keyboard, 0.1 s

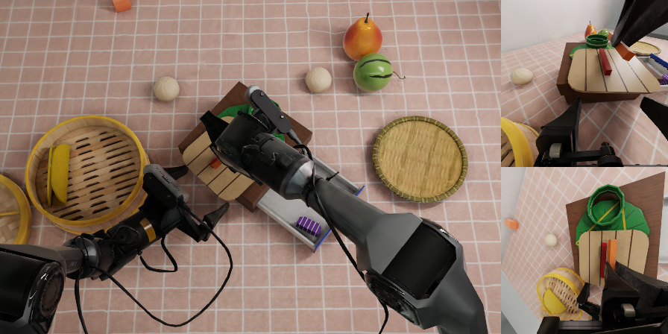R -46 811 362, -13 93 35, 67 34 -66, 9. L -101 882 317, 63 43 64, 71 0 -70, 99. Camera 941, -2 93 38, 100 2 0

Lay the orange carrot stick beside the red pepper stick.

R> f2 x5
